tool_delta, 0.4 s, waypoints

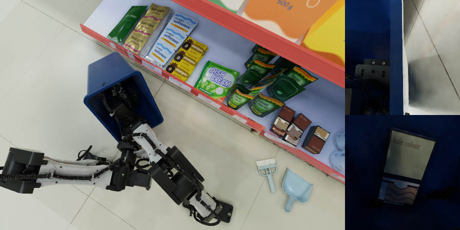R -227 780 277, -40 52 75, 90 6 44, 81. L -145 747 109, 14 28 95, 16 94 -31, 6. Camera 861, 0 97 23, 100 0 0

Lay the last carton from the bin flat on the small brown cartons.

R521499506502507504501 L500500500500500500494
